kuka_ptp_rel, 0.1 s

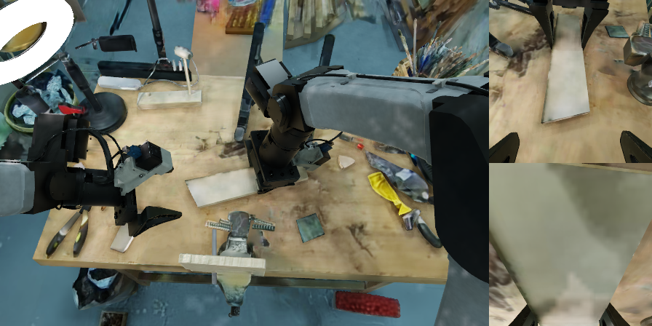R joints 27 117 79 -46 -14 105, 332 -54 21, -2 25 -97, -98 -22 -3, 53. L joints -5 97 39 -8 53 59, 292 107 55, 17 -82 -54, -98 -22 3, 91. Camera 54 -4 570, 49 -4 -87, -4 -100 2

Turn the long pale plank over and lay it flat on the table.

R: GRIP(41.3)
L: PTP_REL {A1 0.00, A2 -0.03, A3 0.01, A4 -0.07, A5 -0.01, A6 0.00}
L: GRIP(91.9)
